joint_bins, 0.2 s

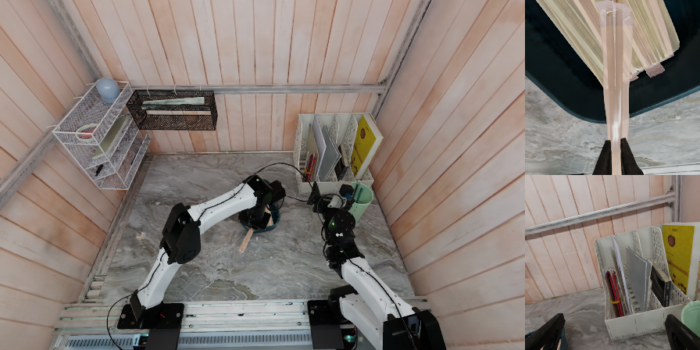R joints 11 52 17 38 16 12, 333 -286 259, 100 -8 4, -7 -97 -21, 91. L joints -53 131 120 -84 -5 -30, 270 -22 97, 1 13 -99, -39 -91 -12, 9. Camera -122 -53 885, 63 -1 -77, -2 -100 0

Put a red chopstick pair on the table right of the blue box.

128 128 128 128 128 128 255 120 124 121 131 130 148 5
